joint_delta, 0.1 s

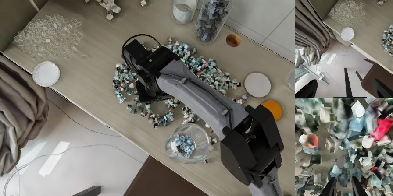R joints 40 132 111 -68 1 28, 344 -25 27, -1 -1 -100, 20 -98 1, 28. L joints 12 77 98 -83 8 10, 280 352 295, 46 -2 -89, 0 -100 2, 92. Camera 152 3 760, 25 0 -97, -4 -100 -1

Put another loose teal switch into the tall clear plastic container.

R501498498499500496495
